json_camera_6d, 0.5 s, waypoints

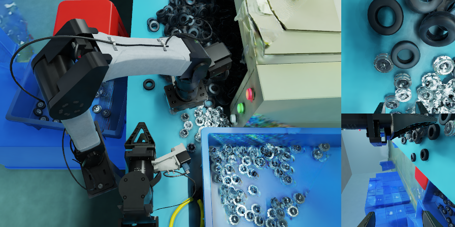R -69 47 644, -2 -83 56, 0 56 83, 53. L 38 -19 743, -1 41 91, 96 -25 12, 33. Camera 744, 0 -38 -92
{"right": {"position": [-0.069, 0.047, 0.644], "rotation": [1.000, -0.020, 0.013, 0.000, 0.560, 0.828], "gripper": 0.053}, "left": {"position": [0.038, -0.019, 0.743], "rotation": [-0.281, -0.877, 0.390, 0.960, -0.254, 0.121], "gripper": 0.033}}

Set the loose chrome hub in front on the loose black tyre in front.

{"right": {"position": [-0.069, 0.047, 0.644], "rotation": [1.000, -0.020, 0.013, 0.000, 0.560, 0.828], "gripper": 0.052}, "left": {"position": [0.047, -0.006, 0.750], "rotation": [-0.284, -0.882, 0.377, 0.959, -0.257, 0.122], "gripper": 0.033}}
